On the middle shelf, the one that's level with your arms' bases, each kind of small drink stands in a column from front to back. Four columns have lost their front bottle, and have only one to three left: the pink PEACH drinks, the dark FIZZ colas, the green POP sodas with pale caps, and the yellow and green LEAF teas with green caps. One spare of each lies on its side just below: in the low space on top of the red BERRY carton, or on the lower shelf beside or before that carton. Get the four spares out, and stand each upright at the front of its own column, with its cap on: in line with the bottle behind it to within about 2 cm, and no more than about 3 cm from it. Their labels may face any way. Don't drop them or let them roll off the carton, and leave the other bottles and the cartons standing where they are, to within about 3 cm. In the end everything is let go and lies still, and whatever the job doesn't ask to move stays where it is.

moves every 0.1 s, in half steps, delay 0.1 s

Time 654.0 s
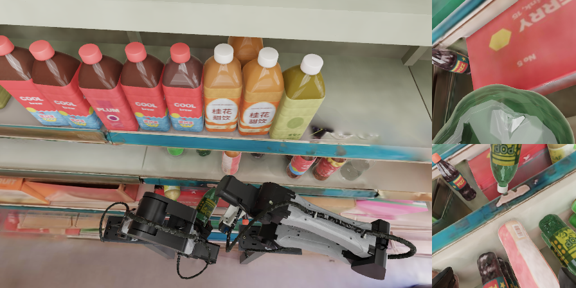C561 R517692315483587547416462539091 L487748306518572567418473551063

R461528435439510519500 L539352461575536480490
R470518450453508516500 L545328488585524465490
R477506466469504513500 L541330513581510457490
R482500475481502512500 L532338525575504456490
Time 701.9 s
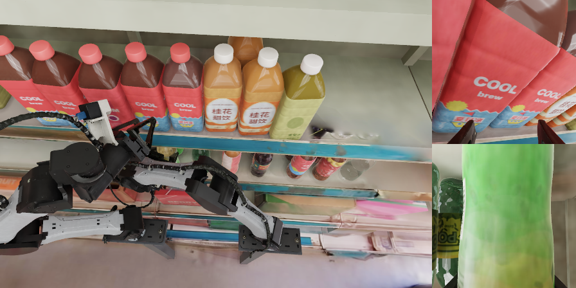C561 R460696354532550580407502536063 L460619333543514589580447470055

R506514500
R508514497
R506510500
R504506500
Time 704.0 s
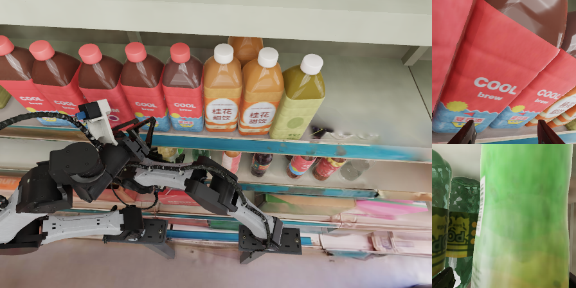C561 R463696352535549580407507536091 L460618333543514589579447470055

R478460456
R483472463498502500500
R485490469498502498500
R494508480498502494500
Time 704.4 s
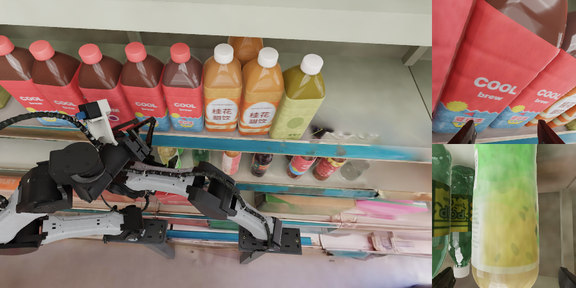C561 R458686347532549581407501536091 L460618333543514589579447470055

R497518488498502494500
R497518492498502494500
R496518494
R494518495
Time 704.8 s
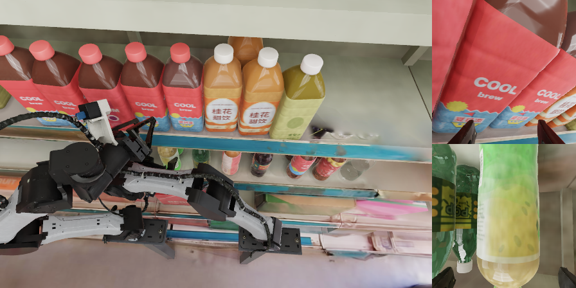C561 R458686345532549581407502536091 L460618333543514589579447470055

R492518495
R494516495
R496508496
hold
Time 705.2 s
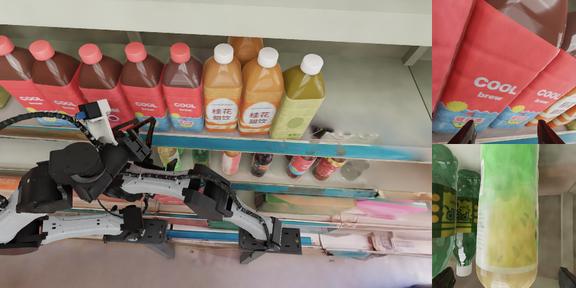C561 R458688345534549580407504536091 L460618333543514589579447470055

hold
hold
hold
hold
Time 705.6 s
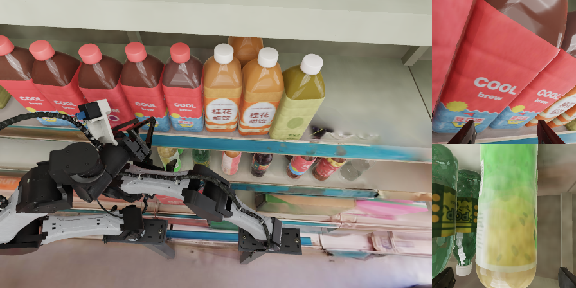C561 R457688345534550580407504536091 L460618333543514589579447470055

hold
hold
hold
hold
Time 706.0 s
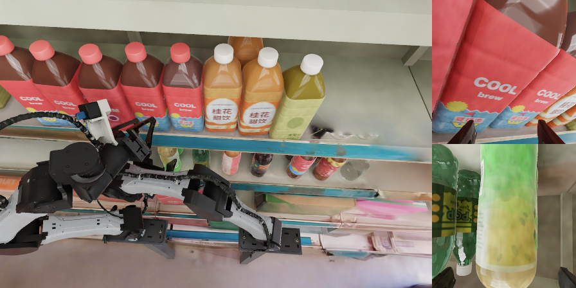C561 R457688345534550580407504536091 L460618333543514589579447470055

hold
hold
hold
hold
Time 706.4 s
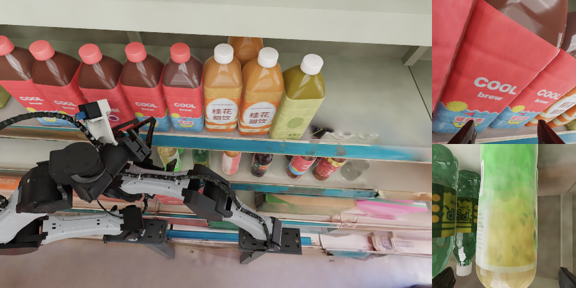C561 R457688345534550580407504536091 L460618333543514589579447470055

hold
hold
hold
hold
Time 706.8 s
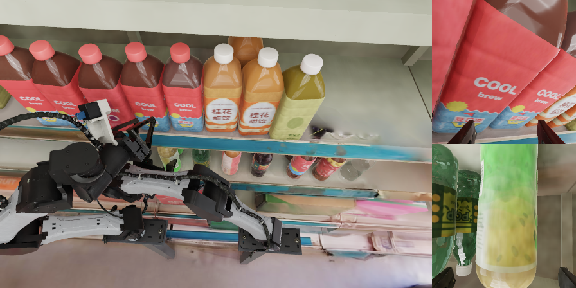C561 R457688345534550580407504536091 L460618333543514589579447470055

done
